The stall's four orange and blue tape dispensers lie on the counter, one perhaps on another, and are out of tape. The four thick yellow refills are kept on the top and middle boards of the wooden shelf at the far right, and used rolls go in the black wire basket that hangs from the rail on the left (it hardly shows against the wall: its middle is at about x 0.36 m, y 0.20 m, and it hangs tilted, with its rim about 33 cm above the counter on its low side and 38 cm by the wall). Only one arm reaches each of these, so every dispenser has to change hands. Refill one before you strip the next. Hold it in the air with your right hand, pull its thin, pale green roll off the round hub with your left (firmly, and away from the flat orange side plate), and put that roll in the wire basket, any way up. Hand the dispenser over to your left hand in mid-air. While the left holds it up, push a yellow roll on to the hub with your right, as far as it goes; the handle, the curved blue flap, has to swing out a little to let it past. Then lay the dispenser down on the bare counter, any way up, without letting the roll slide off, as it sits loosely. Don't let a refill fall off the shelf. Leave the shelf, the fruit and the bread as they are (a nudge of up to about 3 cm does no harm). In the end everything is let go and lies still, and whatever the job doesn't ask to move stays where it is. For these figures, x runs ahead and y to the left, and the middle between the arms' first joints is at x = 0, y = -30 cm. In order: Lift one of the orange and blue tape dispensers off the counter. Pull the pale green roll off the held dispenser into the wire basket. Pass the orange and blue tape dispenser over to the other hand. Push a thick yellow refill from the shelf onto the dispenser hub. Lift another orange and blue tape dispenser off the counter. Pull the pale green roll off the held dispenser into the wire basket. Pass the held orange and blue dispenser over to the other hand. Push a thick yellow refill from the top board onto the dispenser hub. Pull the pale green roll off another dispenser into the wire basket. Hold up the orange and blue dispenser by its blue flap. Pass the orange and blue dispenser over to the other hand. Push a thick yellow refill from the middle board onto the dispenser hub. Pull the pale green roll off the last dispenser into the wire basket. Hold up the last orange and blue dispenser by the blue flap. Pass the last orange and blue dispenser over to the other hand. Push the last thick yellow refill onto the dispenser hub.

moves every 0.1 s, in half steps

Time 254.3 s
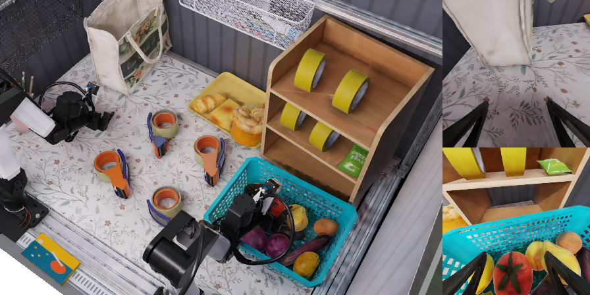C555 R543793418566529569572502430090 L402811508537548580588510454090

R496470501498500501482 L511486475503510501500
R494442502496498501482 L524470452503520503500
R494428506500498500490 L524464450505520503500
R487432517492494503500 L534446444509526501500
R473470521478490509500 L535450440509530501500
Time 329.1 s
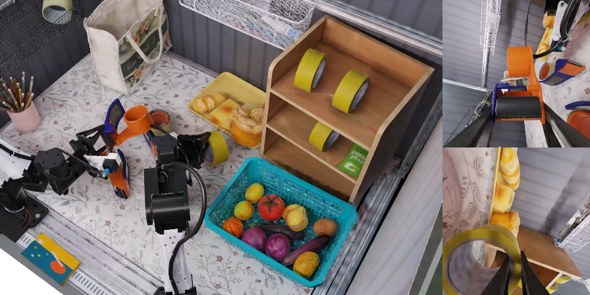C555 R494790467559518579484407533014 L421773452559502580521596482061

R478488499510480478490
R483484506514486485490
R487478513516490491490
R490474514517492494490
R490472516518494496490
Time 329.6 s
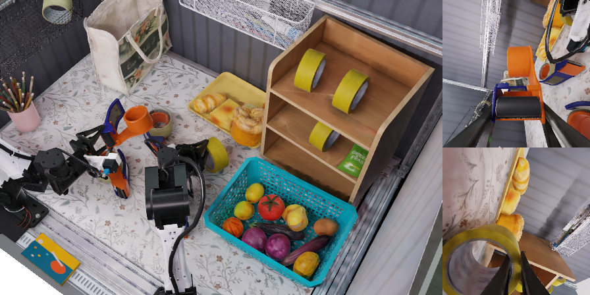C555 R493795466555515582475410534014 L421773452559502580521596482061

R492478513516494499490
R492484513515496499490
R492490513512496498490
R493496511510496499490
R493496511508496499490
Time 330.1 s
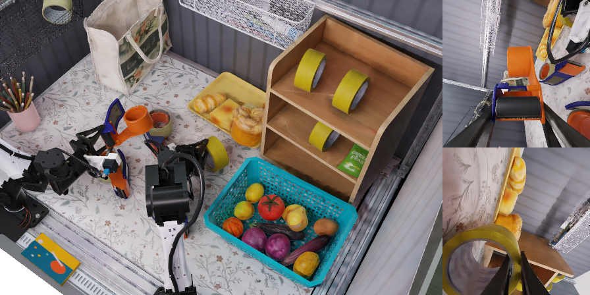C555 R493795466555511583474408530014 L421773452559502580521596482061

R493496511506496500490
R492496509504496501490
R492496509
R492496509
R492496509
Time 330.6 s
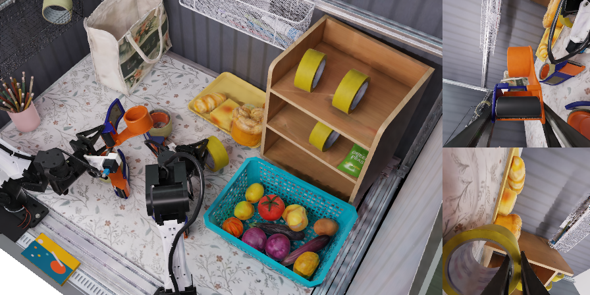C555 R493795467555510583474408529014 L421773452559502580521596482061

R492496509
R494496508
R494496508
R494496508
R494496506
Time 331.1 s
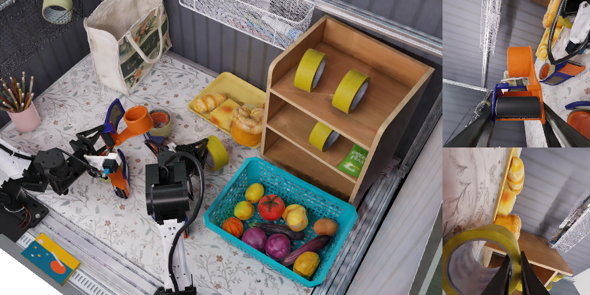C555 R493795467555509583474408528014 L421773452559502580521596482061

R495496504
R497496503
R497498503
hold
hold
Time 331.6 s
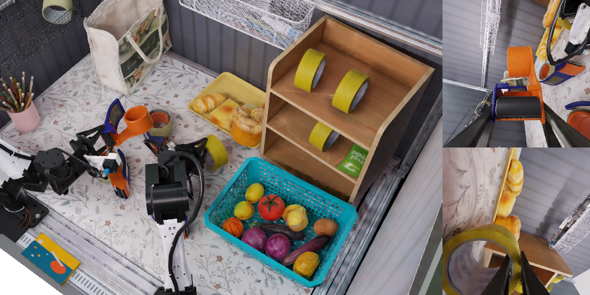C555 R492795468554509584474408527014 L421773452559502580521596482061

hold
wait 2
R502498499499500498522
R502498499500500500522
R501498497500500500518
R503498497
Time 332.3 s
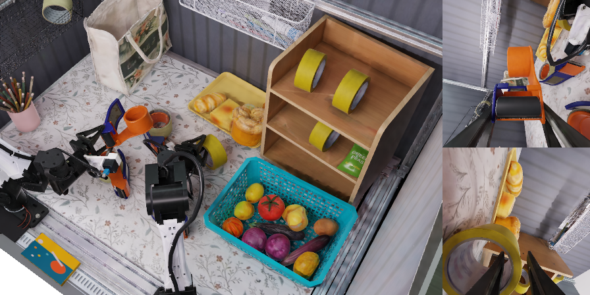C555 R492795468553509584474408527035 L421773452559502580521596482061

R503498497
R503498497
R494498481
R485496467
R482496466
R484482465
R491476467506506500500
R495476466506506500500
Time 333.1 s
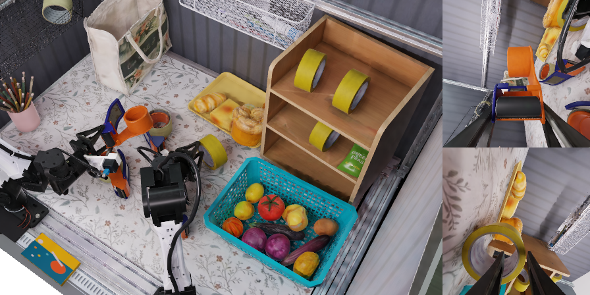C555 R487797464551512585472409530035 L421773452559502580521596482061

R496476470507506502500
R499474471509506501500
R500474475509506501500
R499476473509506501500
R499476473507506502500
